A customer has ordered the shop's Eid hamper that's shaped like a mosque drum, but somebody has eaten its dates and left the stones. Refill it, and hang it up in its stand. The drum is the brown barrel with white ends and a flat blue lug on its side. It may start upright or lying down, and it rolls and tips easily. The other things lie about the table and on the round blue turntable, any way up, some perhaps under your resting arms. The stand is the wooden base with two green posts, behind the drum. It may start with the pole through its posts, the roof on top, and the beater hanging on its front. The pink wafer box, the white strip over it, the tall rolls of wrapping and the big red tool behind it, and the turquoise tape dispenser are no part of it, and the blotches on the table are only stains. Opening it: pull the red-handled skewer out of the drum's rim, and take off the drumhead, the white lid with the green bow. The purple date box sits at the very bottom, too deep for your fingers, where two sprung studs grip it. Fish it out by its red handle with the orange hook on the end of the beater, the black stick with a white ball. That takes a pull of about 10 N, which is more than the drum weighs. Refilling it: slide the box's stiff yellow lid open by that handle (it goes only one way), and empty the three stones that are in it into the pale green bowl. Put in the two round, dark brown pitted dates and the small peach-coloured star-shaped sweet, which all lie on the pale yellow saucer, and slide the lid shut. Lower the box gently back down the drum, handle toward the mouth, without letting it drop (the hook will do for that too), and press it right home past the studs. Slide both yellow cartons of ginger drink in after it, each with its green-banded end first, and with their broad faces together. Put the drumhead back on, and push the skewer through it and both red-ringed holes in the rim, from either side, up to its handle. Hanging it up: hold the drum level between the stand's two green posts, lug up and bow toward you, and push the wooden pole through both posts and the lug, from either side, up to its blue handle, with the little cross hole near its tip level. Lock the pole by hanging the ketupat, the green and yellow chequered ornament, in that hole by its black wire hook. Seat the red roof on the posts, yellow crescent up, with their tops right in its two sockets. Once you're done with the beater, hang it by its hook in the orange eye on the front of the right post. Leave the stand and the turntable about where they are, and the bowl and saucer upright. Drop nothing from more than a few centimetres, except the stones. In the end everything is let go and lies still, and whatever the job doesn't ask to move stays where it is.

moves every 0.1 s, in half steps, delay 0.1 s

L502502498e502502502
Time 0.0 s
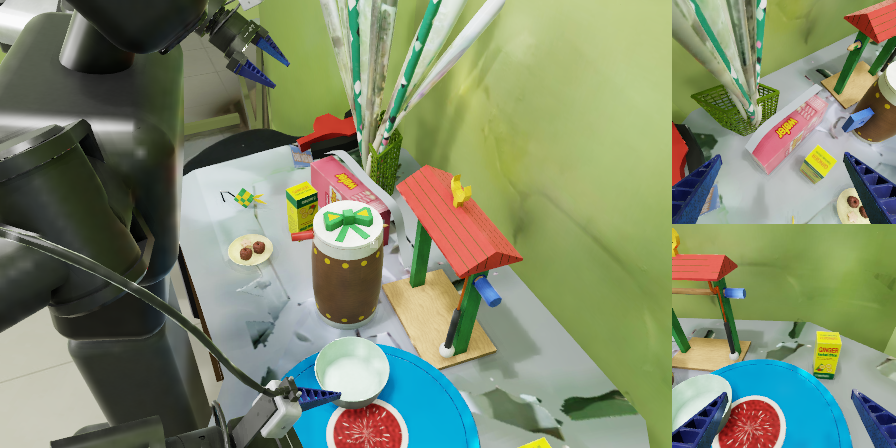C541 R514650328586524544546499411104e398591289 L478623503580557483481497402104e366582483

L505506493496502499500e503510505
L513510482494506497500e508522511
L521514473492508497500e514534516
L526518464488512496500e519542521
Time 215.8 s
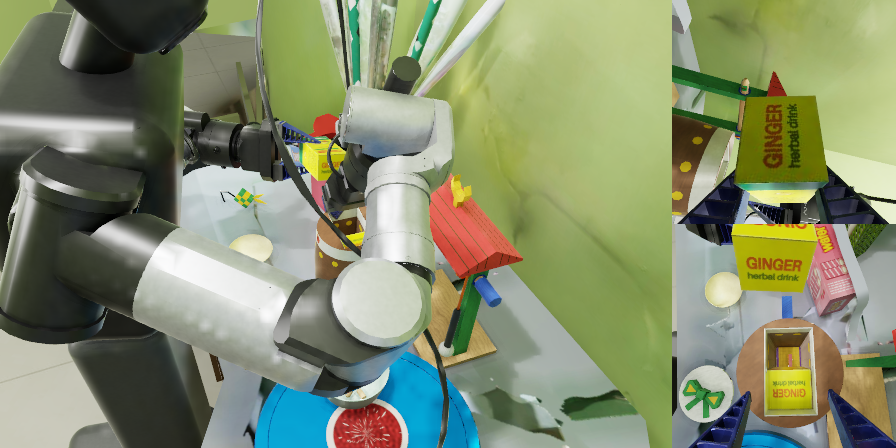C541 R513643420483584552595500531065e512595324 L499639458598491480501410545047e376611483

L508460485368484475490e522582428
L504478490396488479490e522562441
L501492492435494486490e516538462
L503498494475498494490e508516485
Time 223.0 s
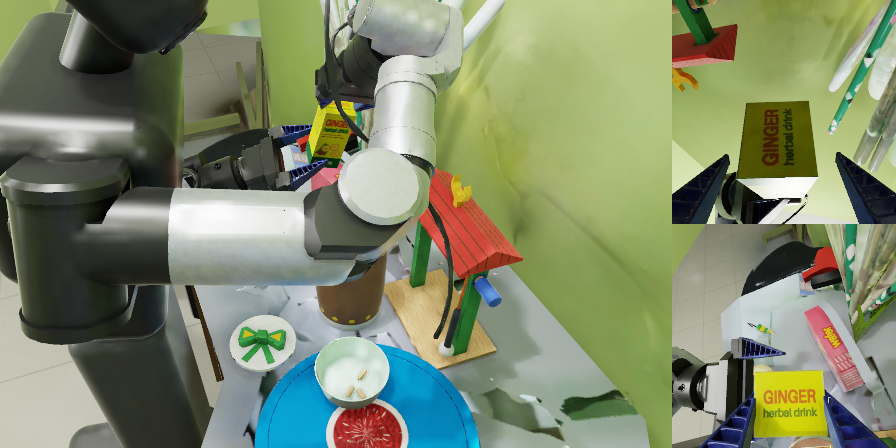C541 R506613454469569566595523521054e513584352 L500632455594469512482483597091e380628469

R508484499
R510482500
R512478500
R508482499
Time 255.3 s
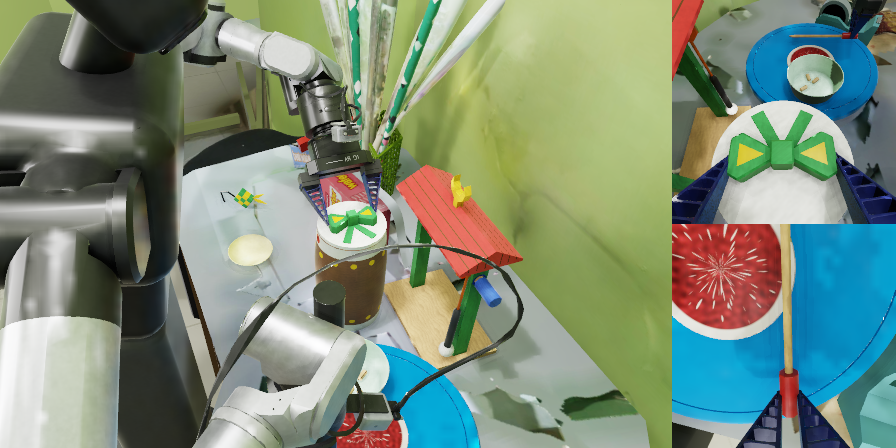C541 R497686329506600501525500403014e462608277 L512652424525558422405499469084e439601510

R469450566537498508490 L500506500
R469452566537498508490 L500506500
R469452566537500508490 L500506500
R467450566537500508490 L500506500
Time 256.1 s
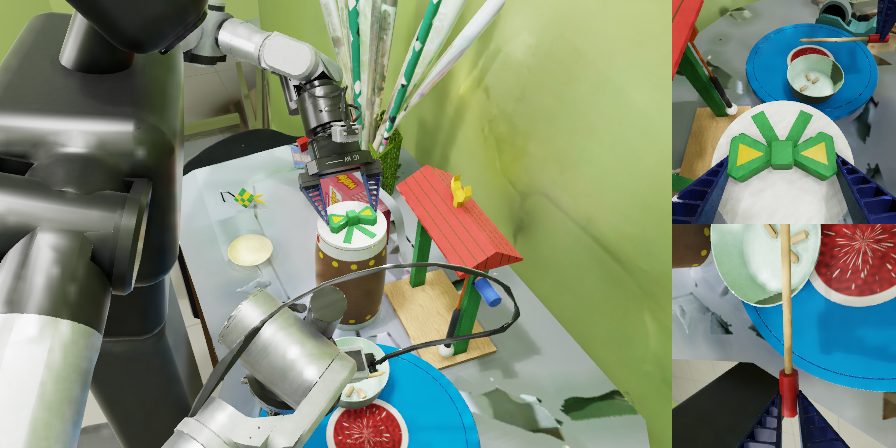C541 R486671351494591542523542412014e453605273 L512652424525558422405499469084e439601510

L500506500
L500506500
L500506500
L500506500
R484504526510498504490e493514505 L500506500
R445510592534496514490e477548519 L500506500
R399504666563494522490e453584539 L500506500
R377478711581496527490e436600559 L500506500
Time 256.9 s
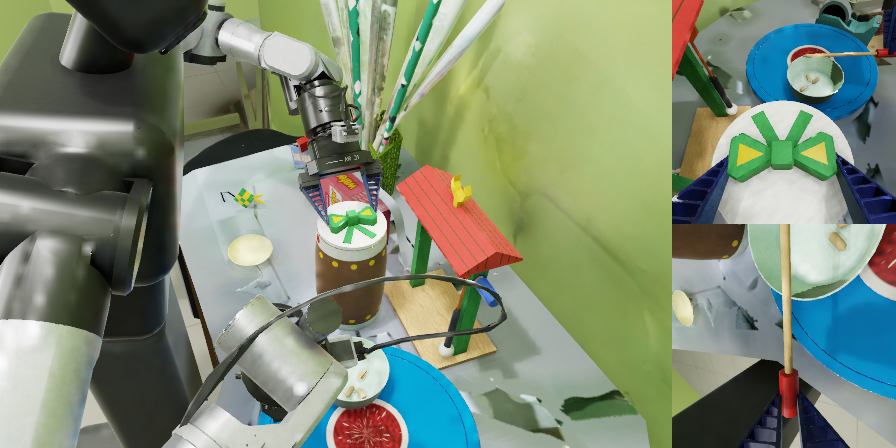C541 R479672365488581557523558422014e450611276 L512652424525558422405499469084e439601510

R383442714583500525490e434596571 L500506500
R409424680570504519490e442576570 L500506502
R442440612544504513490e462546549 L500506502
R475476543517502505490e485516520 L500506500
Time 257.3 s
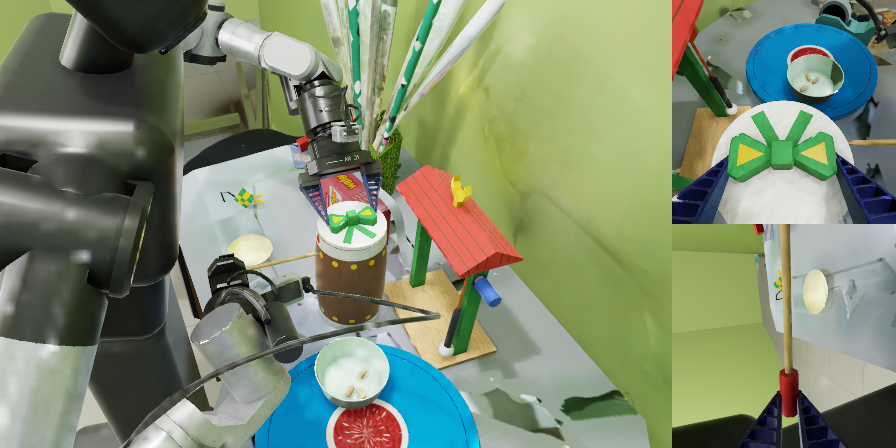C541 R458660404480538590512592463014e438628288 L512652424525558422405499469084e439601510

R495498507 L500506500
L500506500
L500506500
L500506500
L500506500
L500506502
L500506500
L500506500
R504502503 L500506500
R507502505 L500506502
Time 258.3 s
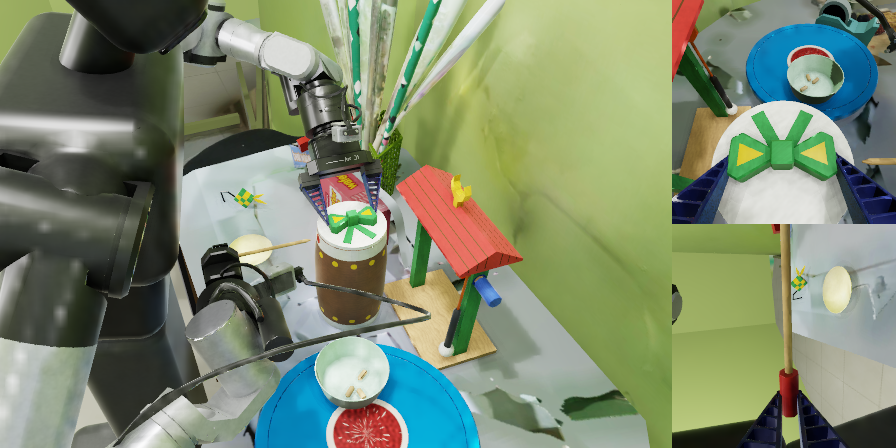C541 R457658408480534592511594468014e437630291 L512652424525558422405499469084e439601510

R511502506 L500506502
R512502504 L500506500
R510500504 L500506500
R510500502 L500506500
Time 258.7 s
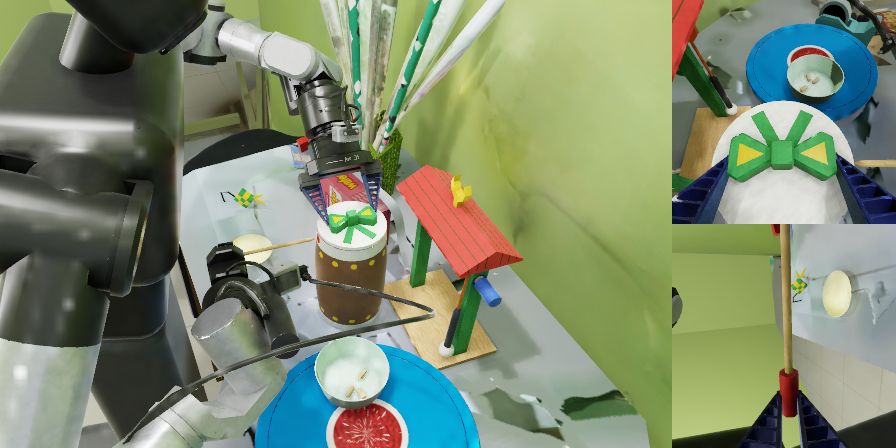C541 R458658409480534592511594468014e438631291 L512652424525558422405499469084e439601510

R510500502 L500506502
R510502504 L500506502
R508502503 L500506500
R508500501 L500506500
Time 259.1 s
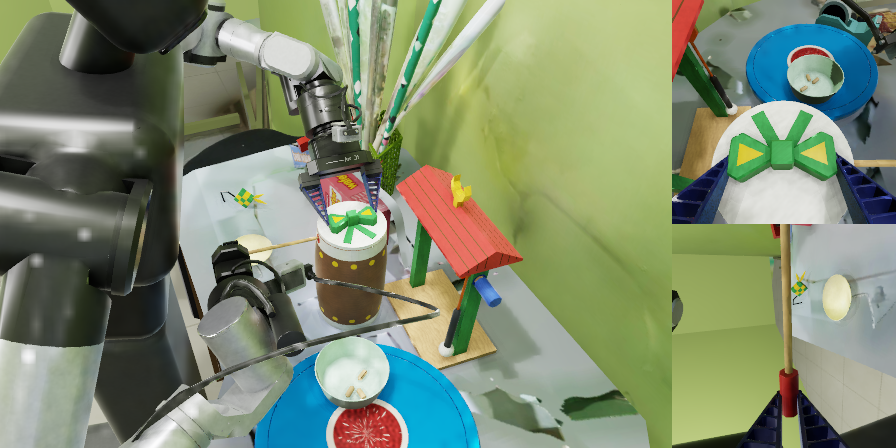C541 R460658409480534592511594468014e440632292 L512652424525558422405499469084e439601510

R510500502 L500506502
R512500504 L500506502
R508500503 L500506500
R508500501 L500506500
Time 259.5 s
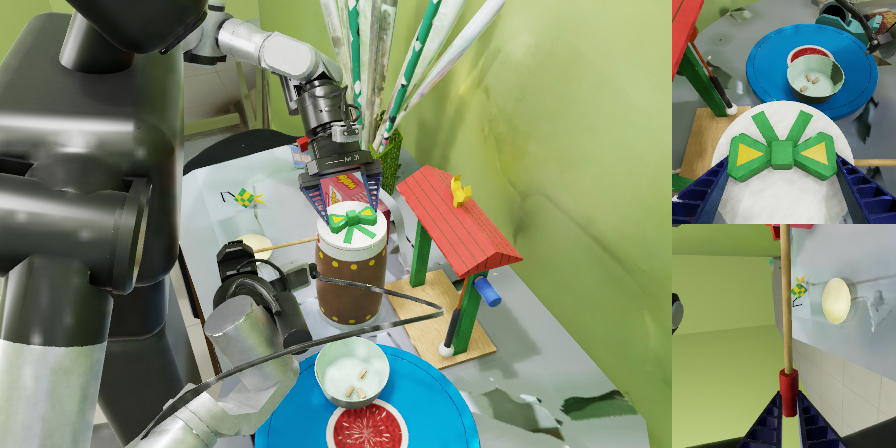C541 R462658410480534592511594467014e442632293 L512652424525558422405499469084e439601510

R510500502 L500506502
R510502504 L500506502
R508502503 L500506500
L500506500
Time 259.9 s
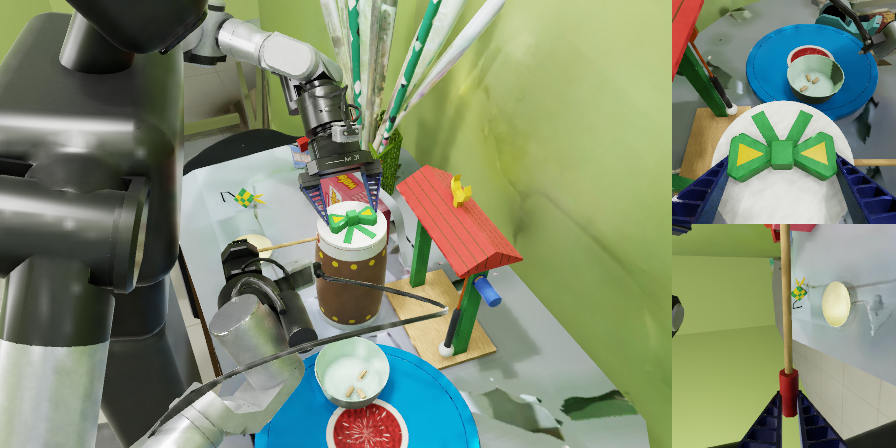C541 R464658410480534592511594468014e443633293 L512652424525558422405499469084e439601510

L500506502
L500506502
L500506502
L500506500
L500506500
L500506502
L500506502
R512500502 L498506500
R523500506 L500506500
R523500508 L500506502
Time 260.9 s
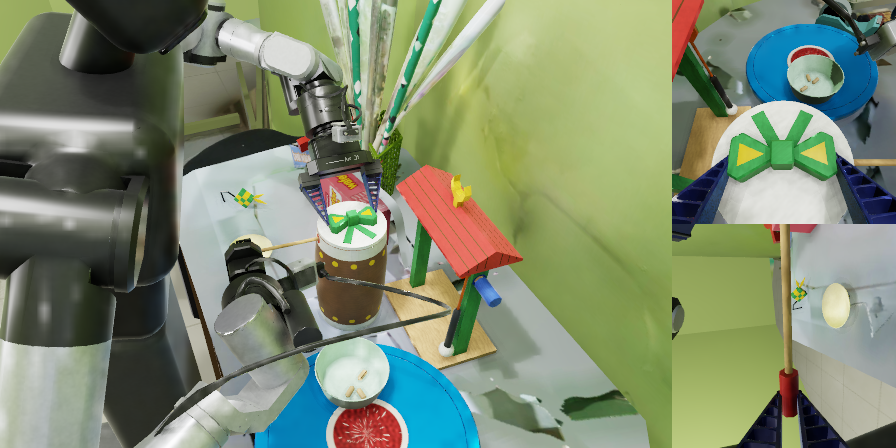C541 R465659411480534592511594468014e444634294 L512652424525558422405499469084e439601510

R523498508 L500506502
R527498508 L500506502
R525500508 L500506502
R523500508498502500490 L500506502
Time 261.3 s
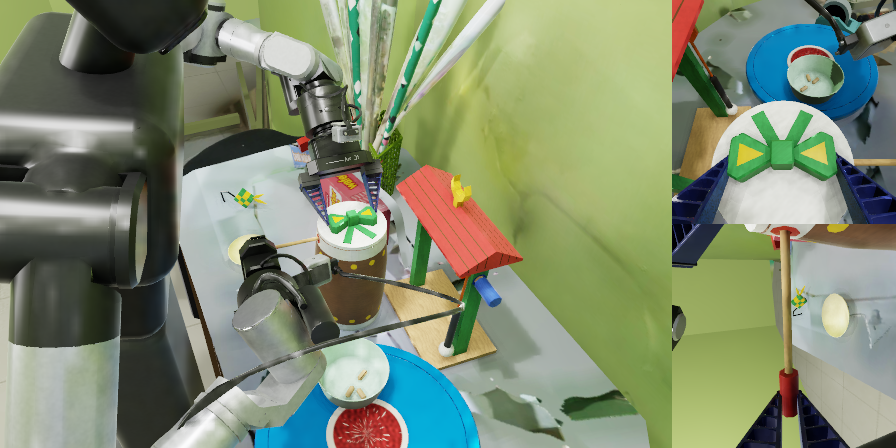C541 R470658412480534592511594467014e449635296 L512652424525558422405499469084e439601510

R525500508 L500506502
R525500508 L500506502
R525500508 L500506502
R529500509 L500506502
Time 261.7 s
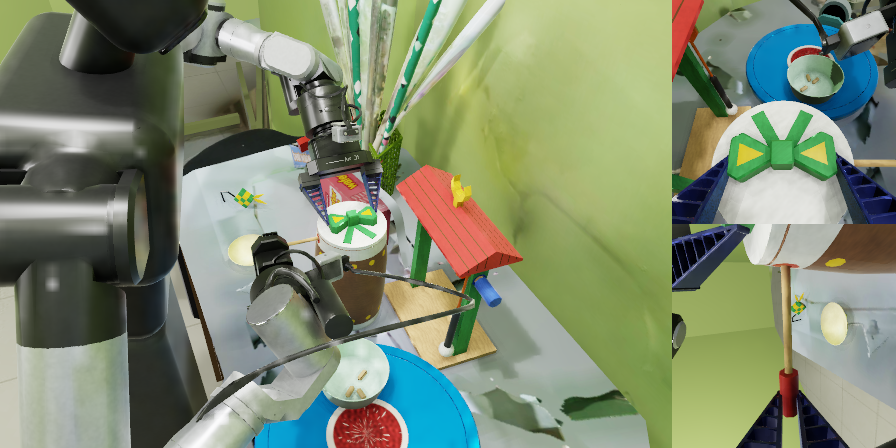C541 R474658414480535592510594467014e452636298 L512652424525558422405499469084e439601510

R527500508 L500506502
R531500507 L498506500
R531500507 L498506500
R529500509 L498506502
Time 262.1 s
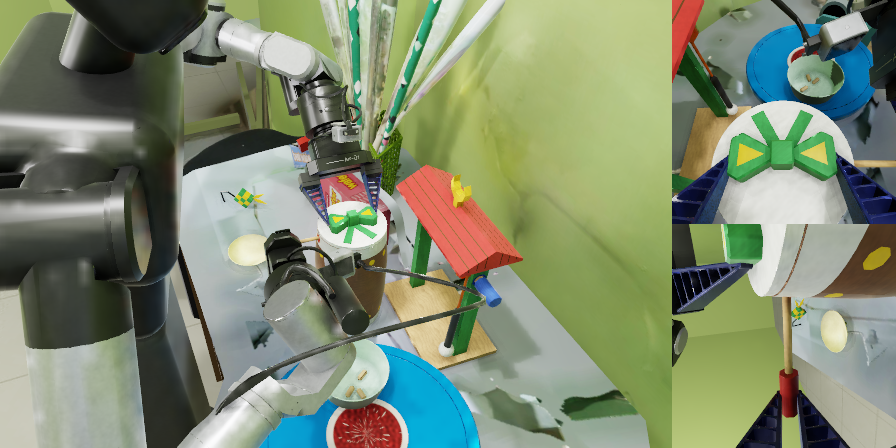C541 R479658415480535592510594467014e457637301 L512652424525558422405499469084e439601510

R525500508 L498506502
R525500506 L498506502
R527498506 L498506502
R529498509 L498506500
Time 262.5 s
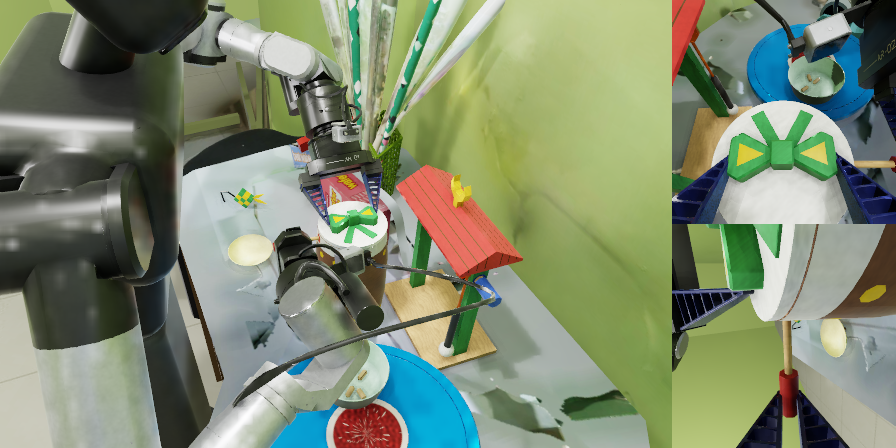C541 R483658417479535591510594466014e461637303 L513652424526557422405500469084e439601510

R529498509 L494506499
R529498507502506498490 L492506499
R531498507503506496490 L490506496
R531498507501506496490 L489506494
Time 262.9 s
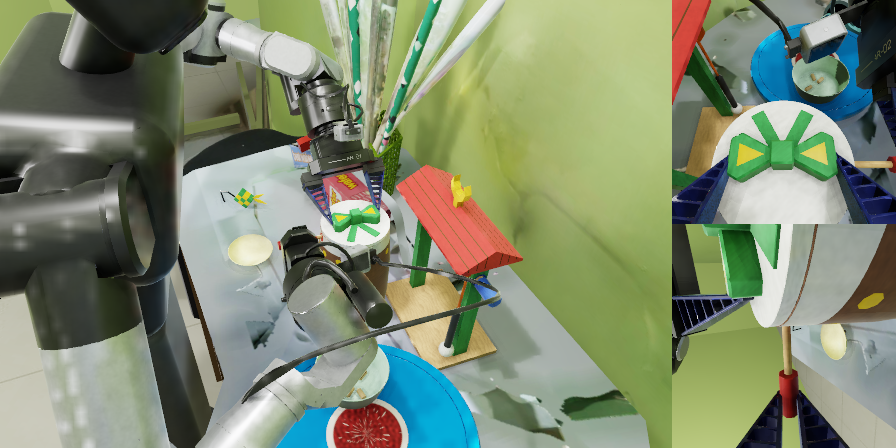C541 R484659417478535591510594466014e463638304 L514652425527558423405501468084e439601510

R531498507501506496490 L487506494
R518500503 L489506494
R514500502 L488506496
R514500502 L488506496
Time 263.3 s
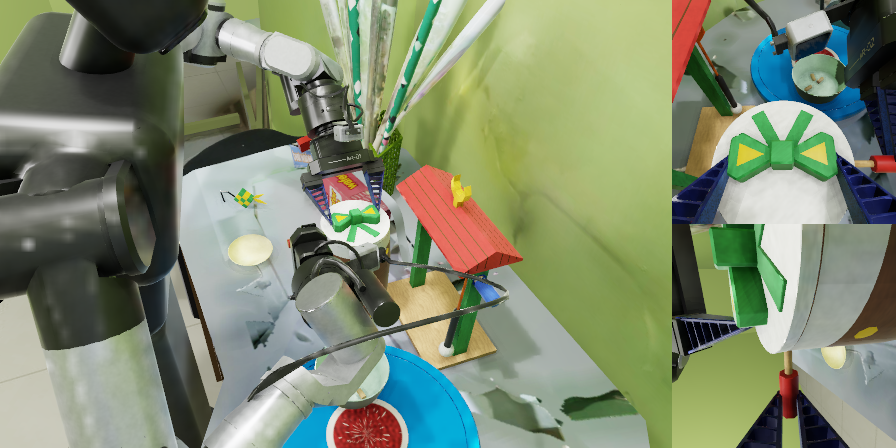C541 R489658418480535592510594467014e464638305 L514652424527558423405500468084e439601510

R514500502 L488506496
R514500502 L488506496
R514500504 L490506496
R515500504 L490506496
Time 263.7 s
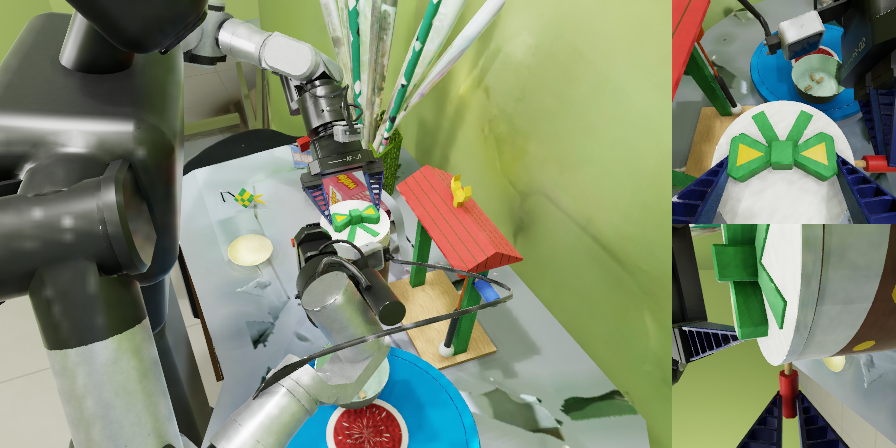C541 R490658419481535592510594467014e466638306 L513652424527558423405500468084e439601510

R516498503 L488506496
R514498502 L488506496
R514500502 L490506496
R510500502 L490506496
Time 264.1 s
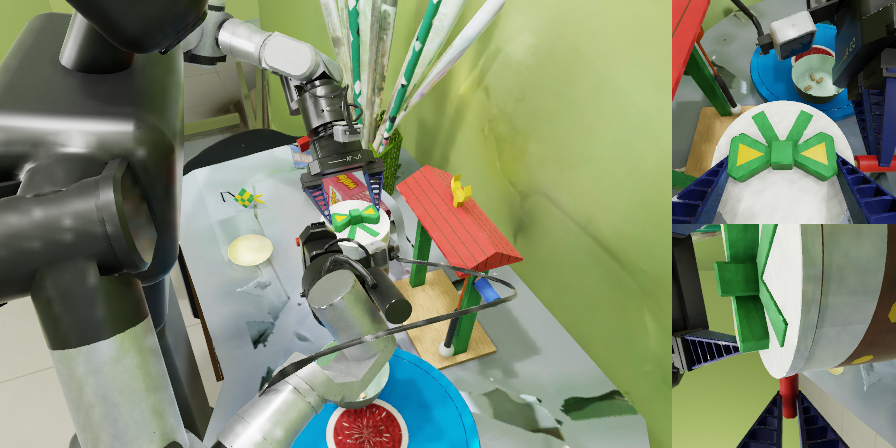C541 R492658420481535592510594467014e467638307 L513652424526558423405500468084e439601510

R506500501 L490506496
R506498501 L490506496
R506498501 L490506496
R504500501 L490506496
R504500501 L490506496
R504498501 L490506496
R504498501 L490506496
R504500501 L490506496
R504500501 L490506496
R504498501 L490506496
R504498501 L490506496
R504500501 L490506496
R504500501 L490506496
R504498501 L490506496
R504498501 L490506496
R504500501 L490506496
R504500501 L490506496
R504498501 L490506496
R504498501 L490506496
R504500501 L490506496
R504500501 L490506496
R504498501 L490506496
R504498501 L490506496
R504500501 L490506496
R508500501 L490506496
R512500504 L490506496
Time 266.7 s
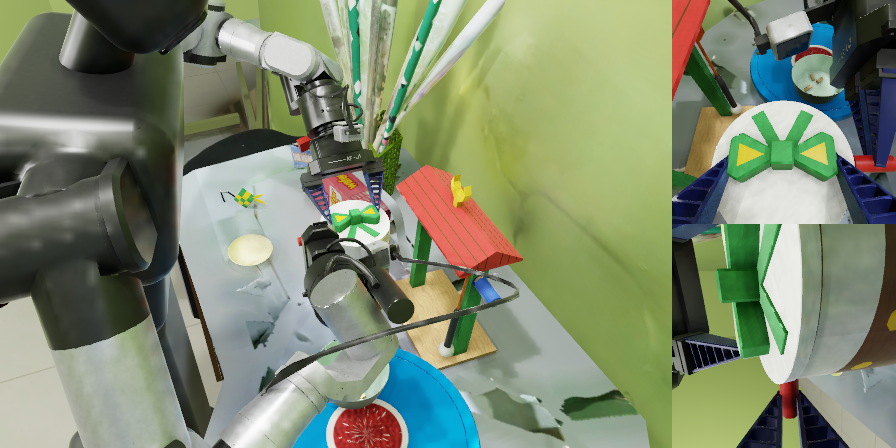C541 R493658420481535592510594467014e468638307 L513652424526558423405500468084e439601510

R514500504 L490506496
R510500502 L490506496
R506500501 L488506496
R506500501 L488506496
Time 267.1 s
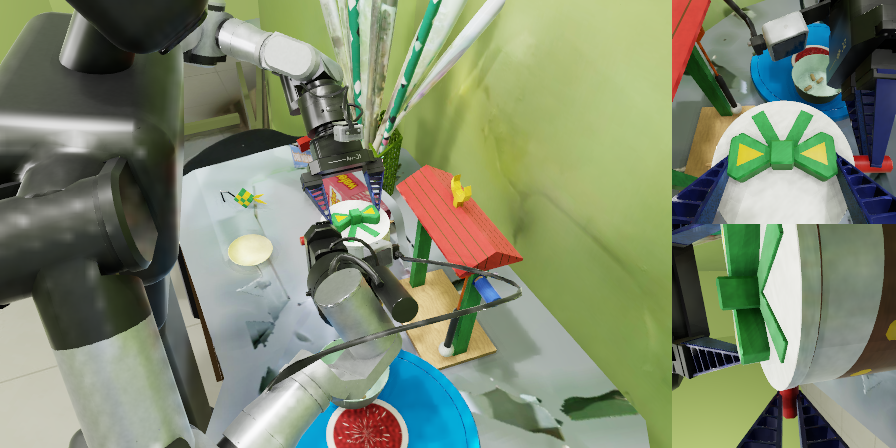C541 R494658420480535592510594467014e469638308 L513652424527558423405500468084e439601510

R506500501 L490506496
R506500501 L488506496
R506500501 L488506496
R506500501 L490506496
R506500501 L489506494
R506500501500502498523 L488506496502502502521
R506500501500502498523 L490506496502502502521
R504498501500502500518 L492502497500502502514
hold
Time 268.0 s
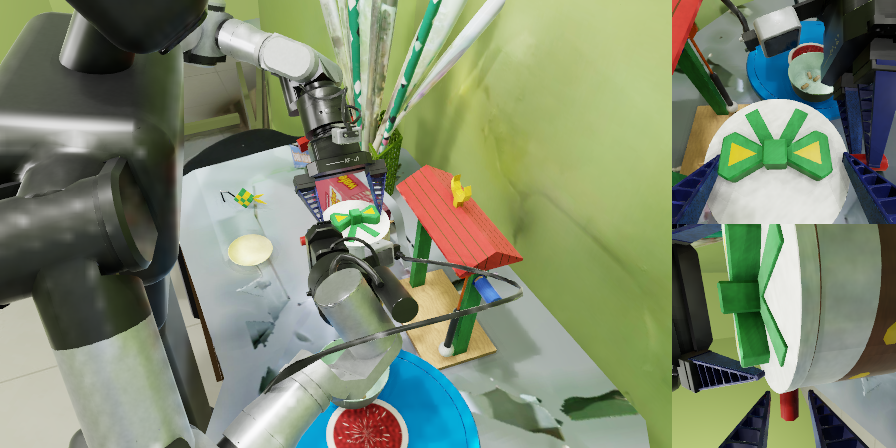C541 R495658420481535592510594466034e469638308 L512653424525558423405500469103e439601510

hold
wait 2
R494484485 L497480504
R486468471 L496462510
R481460465 L498452514
